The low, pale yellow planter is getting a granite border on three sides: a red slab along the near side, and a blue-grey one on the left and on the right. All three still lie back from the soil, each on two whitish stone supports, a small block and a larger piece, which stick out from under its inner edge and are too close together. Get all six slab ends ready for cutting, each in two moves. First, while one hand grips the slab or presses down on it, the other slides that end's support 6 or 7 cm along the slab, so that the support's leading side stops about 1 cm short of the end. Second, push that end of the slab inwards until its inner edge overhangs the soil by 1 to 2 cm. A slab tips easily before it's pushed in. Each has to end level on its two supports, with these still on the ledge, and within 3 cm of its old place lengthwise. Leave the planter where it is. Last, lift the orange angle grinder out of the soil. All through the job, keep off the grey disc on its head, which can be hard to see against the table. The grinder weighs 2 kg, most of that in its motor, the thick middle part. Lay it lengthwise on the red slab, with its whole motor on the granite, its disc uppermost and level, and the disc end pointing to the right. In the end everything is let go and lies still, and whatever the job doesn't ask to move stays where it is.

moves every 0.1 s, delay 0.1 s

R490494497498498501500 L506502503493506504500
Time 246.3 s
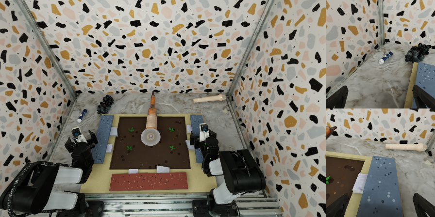C550 R551694373492526596599490511094 L389685361449515585586509550094

R481489495497497503500 L512504506486512507500
R463475490494494505488 L519505511479519512500
R451466488492493508488 L523505515474524515500
R444469483488492509485 L526510516468527517500
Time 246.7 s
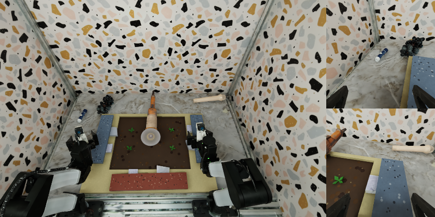C550 R542688371485527595598493518086 L393685362458522588590518539094

R444480480483493509491 L528516514465529519500
R445495477478494507487 L529518511463530519500
R445498476478494507491 L529520509463530520500
R443498475480494507487 L528518507463530519500
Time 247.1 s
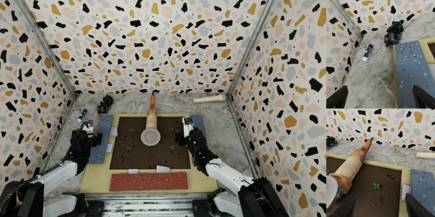C550 R520676366469533589595504532069 L400685368476543587591540506094

R442497476482495508491 L528518506463530519500
R440501478483495508487 L528518504464530519500
R439504479484495508491 L527516502464530519500
R439504479485495508488 L528516500464531519500
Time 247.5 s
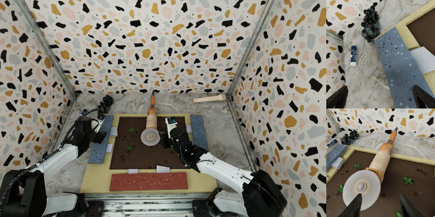C550 R496674358454546576589518542051 L408688374489569571577551462094

R437501480486495509492 L527514499465531518500
R435500481487495510487 L525514497465530518500
R434500481487494511491 L523515495464530518500
R433504481487493511487 L522515494464530518500
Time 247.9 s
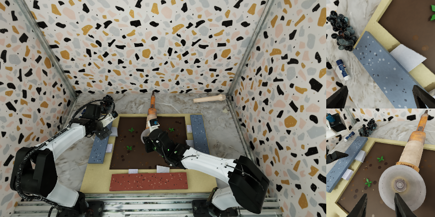C550 R477675352445551567584529546038 L416690379493585552557546432094

R431506480487492511491 L520516492463530518500
R430510479487491511487 L518516489463530519500
R429513478487490512491 L516515488463530519500
R429516479487490513487 L511514485465527519500
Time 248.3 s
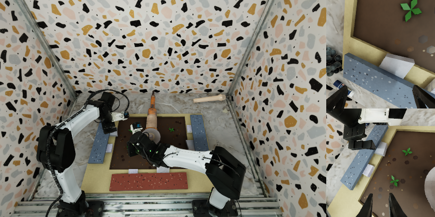C550 R455680346436555554577541549022 L425694384490596526527528408094

R429517480488490514491 L507512483467525518500
R429518480488489515491 L498507479474517514500
R430519480488489516495 L493502477481511510500
R441514483490491514492 L489498476487506507500
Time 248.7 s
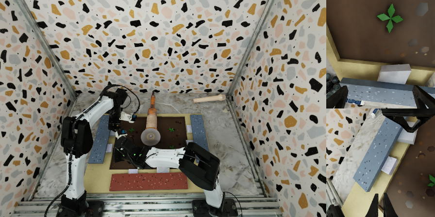C550 R435690340428556540569554549006 L430699386482598507504507400094

R451508485492492513495 L491496482491503506500
R469496490496495510500 L493496488494502504500
R480489494498497509500 L494496490495502504500
R488487497500498507500 L495498492496501503500
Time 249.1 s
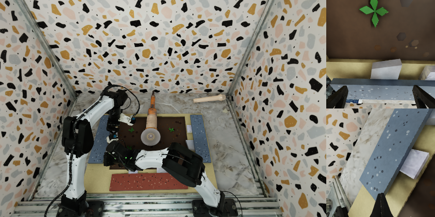C550 R424697337422554531562562548000 L429698383479598501501501400094

R490488498500498506500 L496499494497501502500
R491490498500498505500 L498500496
R492491498500498504500
R493493498501499503500
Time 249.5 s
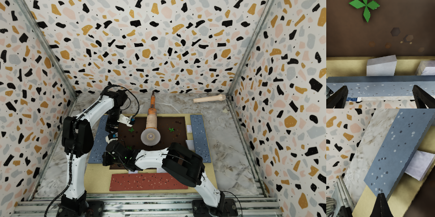C550 R422696336420552530560564548000 L428698381477597498500498400094

R496497499
R498500498
R500502499
R500502500
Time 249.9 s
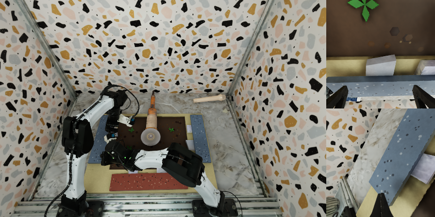C550 R421694336418549530557566549000 L428698381476597498500498400094

hold
hold
hold
hold
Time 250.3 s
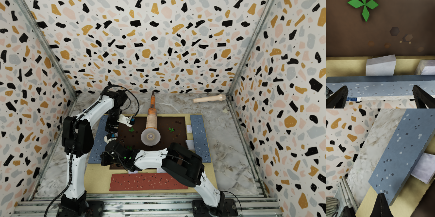C550 R421694336418550530558565549000 L428698381476597498500498400094

hold
R499504500 L499509501
R497508500 L497517501
R497508500 L497517500
R497509499 L496520498
R497507499 L497518500
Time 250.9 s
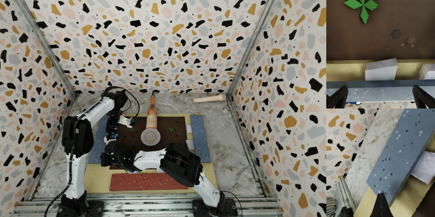C550 R420697336419550529558565549000 L428701381477597498500498400094

R496505500 L496519500
R497504500 L496515500
R497503501 L495514500
R498503501 L494514499
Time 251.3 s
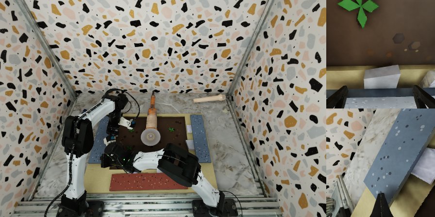C550 R419699335419551529558565549000 L428705381477597499499499400094

R497503501 L494514499
R498504501 L493515499
R498505501 L494515499
R498502501 L494513498
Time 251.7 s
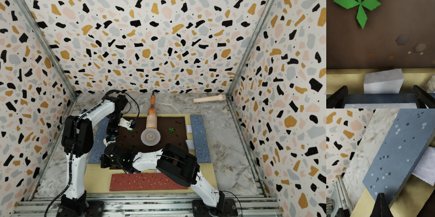C550 R419701335418550529558565549000 L427707382477597500499500400094

L495511497
L495509497
L495508496
L495508496
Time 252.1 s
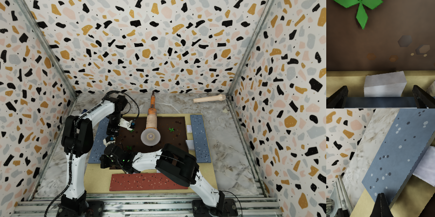C550 R418701335418550529557565549000 L427708382477597500499500400094

L495508496
L496506497
L498504499
L500502499
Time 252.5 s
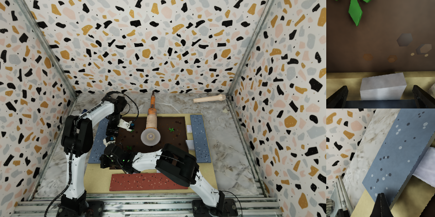C550 R418700335418550529557565549000 L426710381477597499499499400094

hold
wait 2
R503508498499500498500 L500501499500500500492
R506516497498500496500 L500500499500500500492
R511527495496500492500 L500500500500500500485
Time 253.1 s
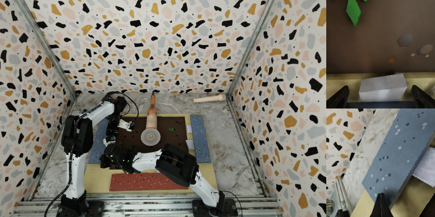C550 R418701335418550530558565549000 L426710381477597498499498400089

R516536493495500489500 L501499501500500500485
R519543492494500486500 L501499501500500500485
R522550491493500484500 L501499501500500500485
R522550491494500484500 L501498501501500500485
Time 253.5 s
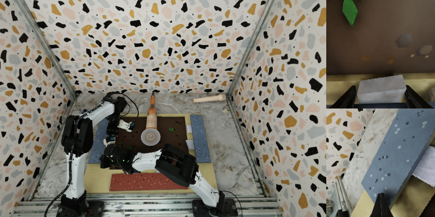C550 R418701335418550530558566549000 L426711381477597498499498400067

R522549491494500484500 L501498501501500500485
R523549491494500484500 L500495502503500502485
R523549491494500484500 L500492504505499505485
R523549491494500484500 L499492510508499505492
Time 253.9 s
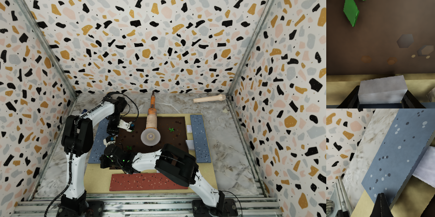C550 R418701335418549530557566549000 L426711381477597498499498400057

R523549491494500484500 L497491516511499506492
R523549491494500484500 L497491524511499506492
R523548491493500484500 L497491530511499505490
R523548491493500484500 L497491530511499505490
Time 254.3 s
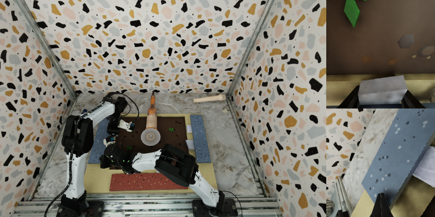C550 R418701335418549530557566549000 L426711381475597498500498400057

R523548491494500483500 L496491534511499504490
R523548491494500483500 L496491537512500504490
R524548491494499483500 L497491539512501504490
R524548491493499483500 L498491538513502503490
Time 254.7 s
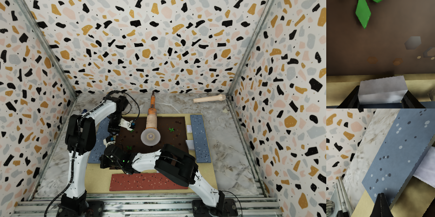C550 R418701336418548530557566549000 L426711384474596496502497400057

R524548491493499483500 L497491536511502503490
R524548491493499483500 L497491535509502503490
R524548490493499483500 L496492531506501502490
R524548491493499482500 L495492527505501502490
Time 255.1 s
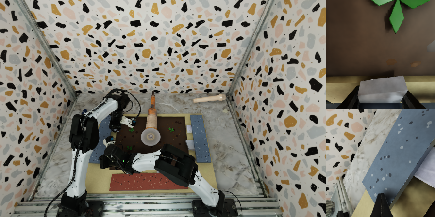C550 R417701336418548530557566549000 L427711389473596499500499400057

R525548491493499482500 L495492520505500502490
R525548491493499482500 L495492515505500502490
R525548491493499482500 L495493511505500502490
R525548490493499482500 L495493511505500501490
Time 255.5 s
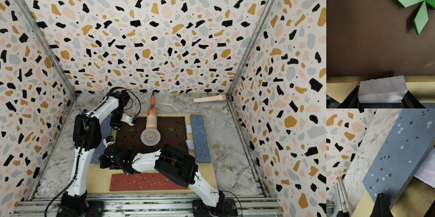C550 R417701336418548530556567549000 L427711392473596499500499400057

R525548490493499482500 L495492511505500501490
R525548491493499482500 L495492511505500501490
R525548491493499482500 L495493511505500501490
R525548491493499482500 L496493509504500502490
R525548490493499482500 L497493507504500502490
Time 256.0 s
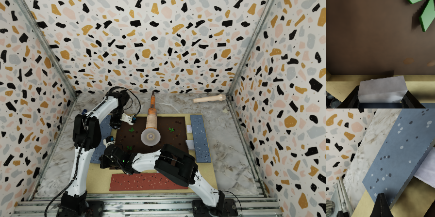C550 R417701336418548530557566549000 L426710394473596500500500400057

R524548491493499482500 L498495505503500501490
R524547491493499483500 L499496502
R524547491493499483500 L499496502
R524547491493499483500 L499497501
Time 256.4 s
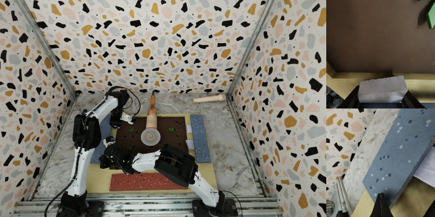C550 R417701336418548530557566549000 L426710395472596502500502400057

R524547491493499483500 L499497501
R524547491493499483500 L499497501
R524547491493499483500 L499497500
R524547491493499483500 L500497500
R524547491493499483500 L500497499
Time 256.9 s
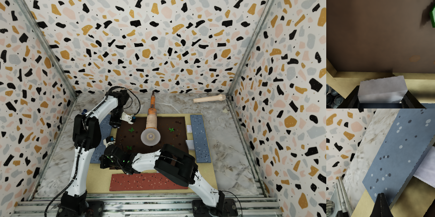C550 R417701335418548530557566549000 L426710395472596502500503400057

R524547491493499483500 L500499499499500497490
R524547491493499483500 L500502499497500494490
R524547491493499483500 L500502499497500494535
R524547491493499483500 L501501500498500495535
R525548490493499482500 L503503497497500495522
R525548490493499482500 L505506493496500496500
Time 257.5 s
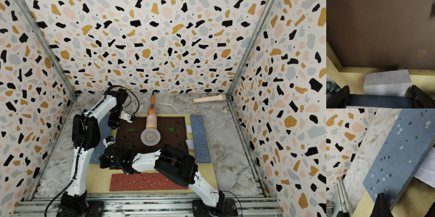C550 R417701336417548530556567549000 L424708397473596504500505400090

R525548490493499482500 L505506492495500495500
R525548490493499482500 L505506492495500495500
R521538492494499485500 L506496493498500496500
R516528494496499489500 L507486495500500496500
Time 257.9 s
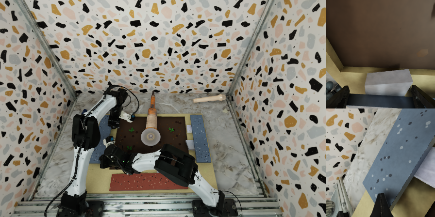C550 R417701336417548530556567549000 L424709397474596505500505400090

R510514496497499493500 L507474495504498496500
R504501498499499498500 L506462495507496496500
R519490499 L503463490507483494500
R533480500 L500472483504471492500
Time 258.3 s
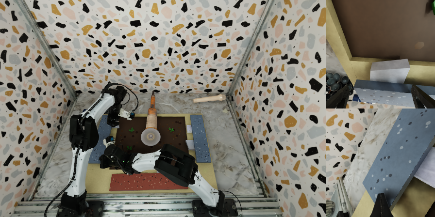C550 R417701336417547530556567549000 L424699398475596512503513401090

R535471504507489492515 L495487476501462490500
R528461510515479488515 L493495473499457489500
R514449520522470489527 L492497471500455488500
R507439522526463491517 L494496471501454488500
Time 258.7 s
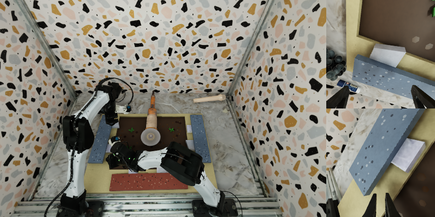C550 R428703338423560523560554559021 L420694393479597506540515410090

R504442523529459491525 L495498471502454488500
R507455522529457490517 L496500473503454488500
R510476518529456487524 L496504475504454487500
R512498516527456485516 L496506478504454487500
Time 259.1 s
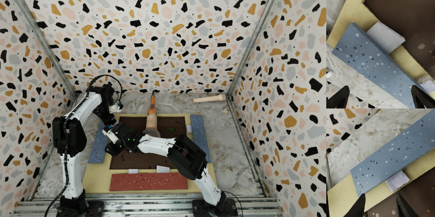C550 R428691348423562514541533585049 L416693385484599501572513432090

R513516510524459483521 L496508481505453487500
R514520506522462484513 L497509483505453488500
R510506500515472491507 L499511484505457488505
R506491497509481497500 L500510487505461489505
